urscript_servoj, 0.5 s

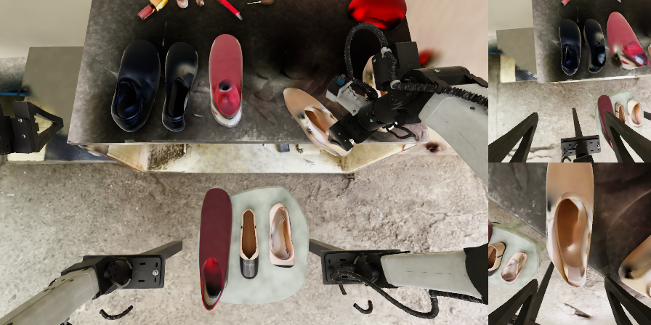R joints 4 101 76 -58 -5 -33, 348 -268 101, 13 10 -99, 61 -79 0, 93. L joints 12 77 95 -80 9 14, 288 345 304, 48 -6 -88, -8 -100 2, 94. Camera 135 2 638, 23 -1 -97, -2 -100 1
servoj([0.0754, 1.7637, 1.3329, -1.0041, -0.0918, -0.5693]) # right
rq_move(4) # right
servoj([0.2099, 1.3526, 1.6558, -1.3977, 0.1551, 0.2498]) # left
rq_move(1) # left

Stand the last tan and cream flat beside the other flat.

servoj([0.0754, 1.7637, 1.3326, -1.0068, -0.0918, -0.5693]) # right
rq_move(3) # right
servoj([0.2133, 1.3239, 1.6922, -1.4777, 0.0979, 0.2025]) # left
